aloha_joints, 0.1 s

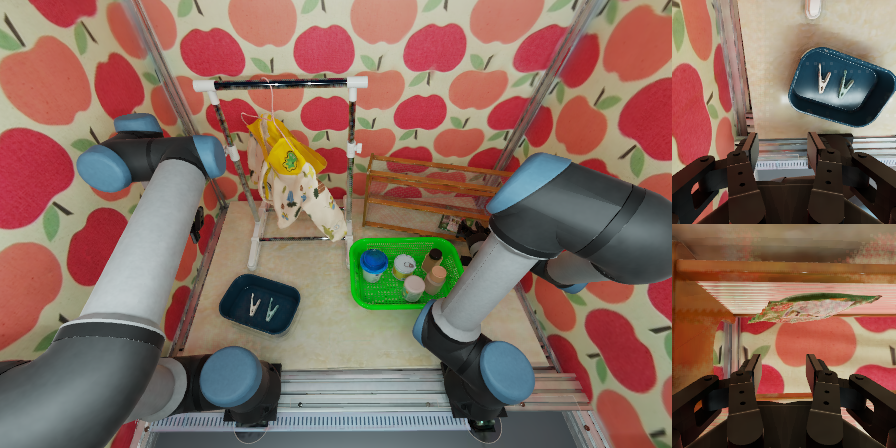R joints -224 -78 135 -38 58 -10, 521 -441 100, 94 -18 -28, 19 98 0, 40. L joints -176 -105 104 -74 -89 4, 301 463 332, -26 0 -97, 0 -100 0, 44. Camera -137 63 893, 65 1 -76, -1 -100 -2
[-3.073, -1.840, 1.819, -1.287, -1.554, 0.069, 0.52, -3.914, -1.353, 2.350, -0.660, 1.011, -0.180, 0.47]

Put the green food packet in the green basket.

[-3.073, -1.840, 1.819, -1.287, -1.554, 0.069, 0.52, -3.778, -1.201, 2.207, -0.677, 1.138, -0.141, 0.47]
